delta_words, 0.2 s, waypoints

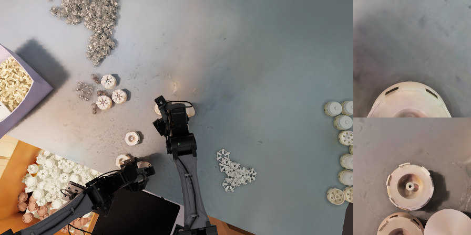R -36 806 92, -28 84 47, 86 0 51, 80. L -142 879 -139, 49 86 12, 29 -3 -96, 82. Camera 897, 0 99 10, 100 0 0

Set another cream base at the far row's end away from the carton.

R left 15 down 22 away 32 tipnear 1 close 1 L left 18 up 44 near 9 tipnear 1 cw 1 tipleft 1 open 1
